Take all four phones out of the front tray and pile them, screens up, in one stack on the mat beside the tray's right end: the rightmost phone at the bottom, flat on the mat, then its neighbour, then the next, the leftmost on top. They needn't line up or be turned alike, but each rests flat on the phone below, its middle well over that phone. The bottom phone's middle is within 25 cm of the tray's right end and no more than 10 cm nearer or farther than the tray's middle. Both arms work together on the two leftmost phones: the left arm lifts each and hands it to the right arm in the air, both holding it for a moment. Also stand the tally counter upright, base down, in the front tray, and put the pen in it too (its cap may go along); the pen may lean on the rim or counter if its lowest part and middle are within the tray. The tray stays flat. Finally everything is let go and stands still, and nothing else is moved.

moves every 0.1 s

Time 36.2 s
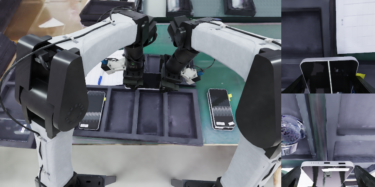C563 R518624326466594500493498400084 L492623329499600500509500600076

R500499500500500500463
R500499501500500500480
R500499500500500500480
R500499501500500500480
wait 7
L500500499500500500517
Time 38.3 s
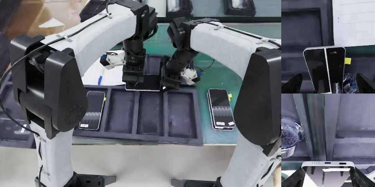C563 R519625324467594497497496400076 L493616329500600500512500599091

R537498496503472501490 L478495492499526501500
R548499498504464501490 L469501489499534501500
R552504497504458502490 L462507484498540502500
R552509495504454502490 L462511484498544501500
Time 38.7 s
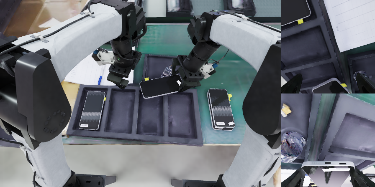C563 R535623322468594487526496404076 L484614326501600500541499591091

R552512494504452501490 L463514483498546502500
R554511493504452501490 L464514483498547502500
R555511493503452500490 L464513483498547501500
R557511492502452500490 L464512483499547501500
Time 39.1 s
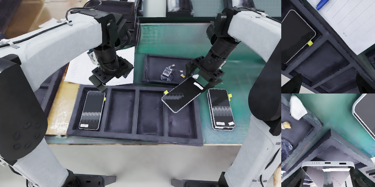C563 R552624320475594477564499423076 L473617321501600500575499566091

R558512491502451499490 L463512483499547501500
R559512490501451499490 L464512482498548501500
R560511489500451499490 L465514482498548502500
R560511489499452499490 L466516482498548502500
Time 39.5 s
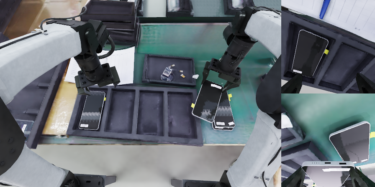C563 R567625319485595473588501453076 L463619317501600500594499533091

R550516489498458498490 L470520483498542501482
R539521489497465498490 L472523485498535501482
R522529491496476499490 L476528487497523501490
R510536488494485500490 L480531487497514501500
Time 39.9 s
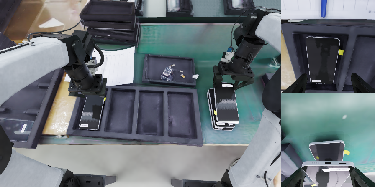C563 R580628320496597475599500487076 L454625313502600500600498498074

R502535485492492500490 L487523490497508501500
R500529484492496500490 L492515491497505501500
R500520486492497499490 L496508495498503501500
R501516487493498499490 L496508495497501501500
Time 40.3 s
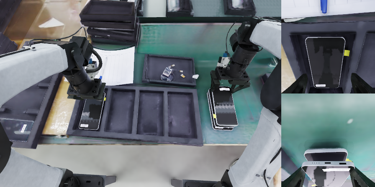C563 R580634319497596474600501490076 L452628312501600500600499492074

R501514487493498499517 L496507495
R501513487494498499517 L496507495
R501513488494498499513 L497507495
R501513487494498500500 L498506496
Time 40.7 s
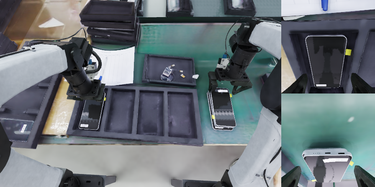C563 R580634318497596472600500491092 L451629311501600499600499492074

R502511490495499500500 L498505497
R501509493496499500500 L498504498
R498506498 L499504499
R496502502 L499503500
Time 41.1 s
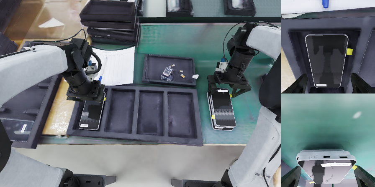C563 R581637316498595468600500492092 L451630310501600498600499492074

R497501502
R497499503
R497499503
R497499503
R497499503
R497499503
R498499503
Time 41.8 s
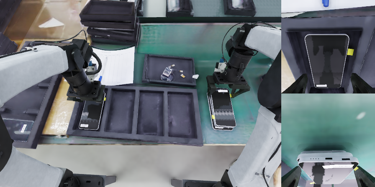C563 R580637316498595467600500492092 L451630310501600497600499492074

R499498503
R500498502
R500498502
R500498502
R500498502
R500498502
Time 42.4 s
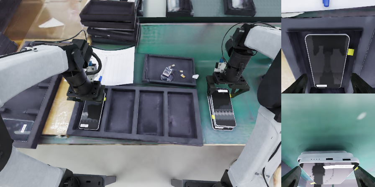C563 R580637316498595467600500492092 L451630310501600497600499492074

R500498502
hold
hold
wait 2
L499505506503500500500
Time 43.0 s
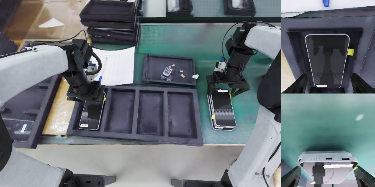C563 R580637317498595468600499492092 L451630311501600498600499492074

L497511512506500499500
L497517509504500500500
L498521499
L500516495497501500500
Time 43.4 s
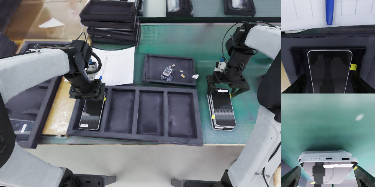C563 R580637317498595468600499492092 L450634316501600504600499493074

L500509494
L500504495
L500503495
L500503495
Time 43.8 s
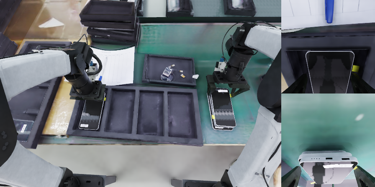C563 R580637317498595468600499492092 L450635315501600503600499492074

L500502496
L500501498
hold
hold
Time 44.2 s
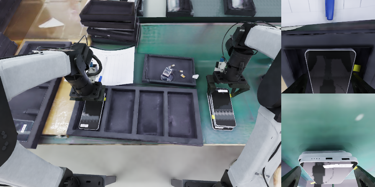C563 R580637317498595468600499492092 L450636314501600502600499492074

L501500499500500500510
L501500500500500500510
L501501499499500500505
L501502499
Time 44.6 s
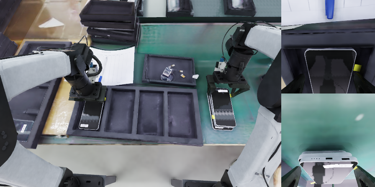C563 R580637317498595468600499492092 L450636314501600502600499492082

L501506498498500500500
L501509497496500500500
L500511496495500500500
L500510496496500500500
L501507498
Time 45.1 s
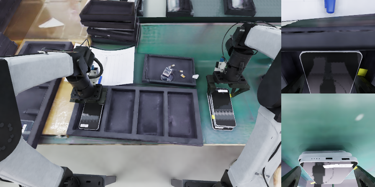C563 R580637317498595468600499492092 L450639313501600498600499492082

L501505498498500500500
L501504498
L501504498
L501503499
L501503498
L501503499
L501503499
L501503499
L501503499
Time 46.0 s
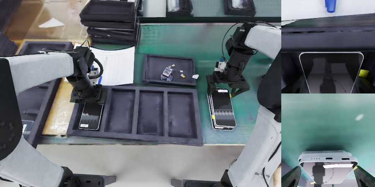C563 R580637317498595468600499492092 L450640313501600498600499492082

L501503499498500500472
L501503499498500500472
L500501499499500500480
L500501499499500500480
L500501499499500500480
L500493500500500500490
L499485500502500500490
R500485501 L499470502506500500490
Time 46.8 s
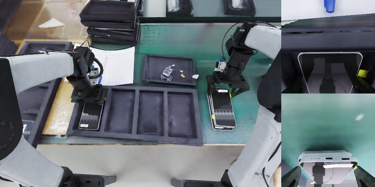C563 R580636316498594467600500492092 L450639312501600497600499492076

R500470503 L499456502509500499490
R498458507502502500500 L502443510511500499490
R495452510503504499500 L505439517510500499490
R480463510503517499500 L515450523509487499490
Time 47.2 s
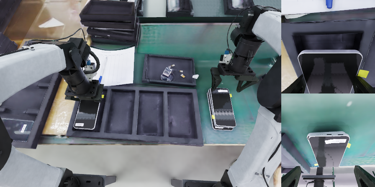C563 R579624317497594465599499489092 L450628312501600498600499493076

R466476511504529499500 L525461525509474500490
R454486507502539500500 L534474521506462500490
R449486506502545501500 L538483519504455500490
R447484506502548501500 L539491518502451500490
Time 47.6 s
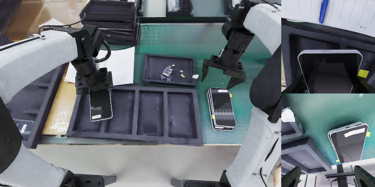C563 R566621320487594469591498458092 L461623317501600501597499523076

R446484504501549502500 L538491518502449500490
R445487502499550502500 L539490519503448500490
R445489500497551503500 L539489519503448500490
R445490500497551503500 L540489519503448500490
